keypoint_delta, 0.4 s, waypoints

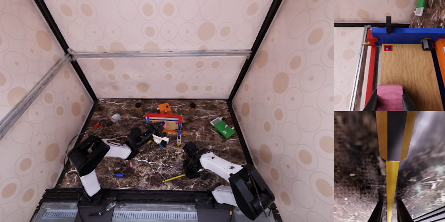R 102 871 251, -27 96 -7, 28 1 -96, 19. L -33 703 480, 76 0 65, 1 100 0, 30. Camera 885, -1 77 64, 100 1 0

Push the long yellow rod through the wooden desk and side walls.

R501497500505500484494500520 L500500500500470500500529500
